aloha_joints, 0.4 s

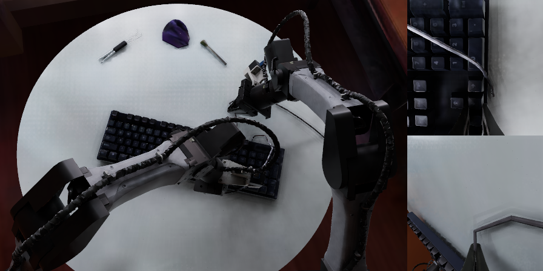R joints 10 131 92 -41 -37 25, 435 -126 19, 4 62 -78, -18 -77 -62, 2. L joints -54 122 86 -35 14 48, 244 -96 32, -1 -40 -92, -97 23 -10, 17. Camera 21 0 868, 37 -6 -93, -2 -100 5
[-0.945, 2.130, 1.499, -0.603, 0.245, 0.839, 0.18, 0.183, 2.279, 1.613, -0.710, -0.651, 0.444, 0.02]

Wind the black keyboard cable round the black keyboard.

[-0.949, 2.136, 1.497, -0.624, 0.258, 0.835, 0.41, 0.184, 2.272, 1.618, -0.720, -0.645, 0.445, 0.28]
